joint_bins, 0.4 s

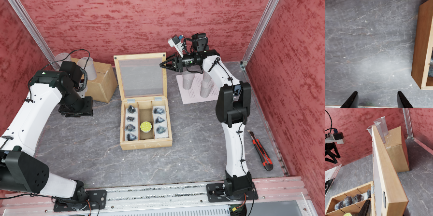R joints 10 135 126 -32 -75 -19, 514 -53 235, 3 98 -18, 92 -10 -37, 25. L joints -8 87 87 -81 -1 -9, 286 269 197, 15 1 -99, 2 -100 -1, 47. Camera -114 -22 821, 55 -2 -83, -5 -100 -1

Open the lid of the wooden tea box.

128 127 127 129 131 132 72 128 128 128 128 128 128 128
